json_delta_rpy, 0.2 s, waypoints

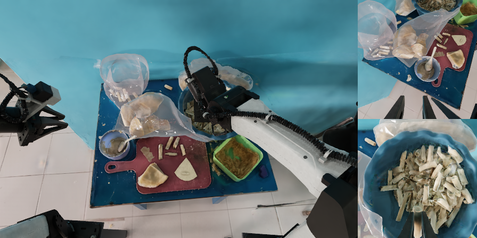R 373 -95 147, 52 -3 -85, 6 -100 7, 11. L 260 296 237, 37 -59 -72, -85 -53 0, 24. Camera 29 -20 735, 46 3 -89, 6 -100 0

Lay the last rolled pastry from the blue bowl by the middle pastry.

{"right": {"position": {"x": -30.9, "y": 7.3, "z": 11.0}, "rotation": {"roll": 2.9, "pitch": 4.6, "yaw": -3.1}, "grip": 0.09}, "left": {"position": {"x": -0.4, "y": -0.7, "z": -0.2}, "rotation": {"roll": -0.5, "pitch": 0.0, "yaw": -0.2}, "grip": 0.26}}
